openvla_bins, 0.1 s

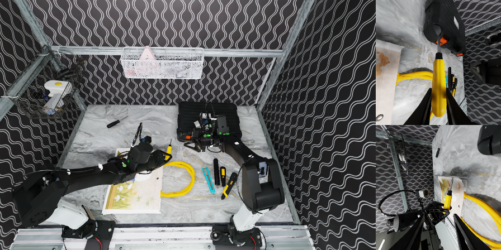R -17 75 851, -92 10 37, 35 61 71, 51. L -95 148 865, 61 -7 79, 67 -48 -57, 21. Camera 893, 3 -63 -78

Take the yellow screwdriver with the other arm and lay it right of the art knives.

129 128 128 128 129 128 139 127 129 129 127 126 128 30
